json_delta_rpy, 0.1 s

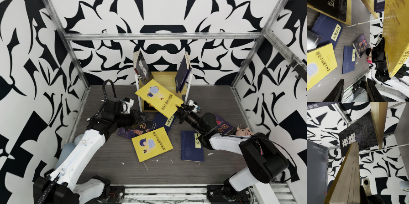R 360 -46 262, 66 74 17, -9 30 -95, 9. L 283 105 249, 39 -77 -51, -1 -56 83, 33. Camera -120 67 891, 62 -1 -78, -1 -100 0

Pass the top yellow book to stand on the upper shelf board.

{"right": {"position": {"x": -0.3, "y": 0.4, "z": 0.6}, "rotation": {"roll": -0.2, "pitch": 0.0, "yaw": 0.1}, "grip": 0.00}, "left": {"position": {"x": 2.2, "y": -0.8, "z": 9.9}, "rotation": {"roll": -0.9, "pitch": -1.0, "yaw": 2.1}, "grip": 0.43}}
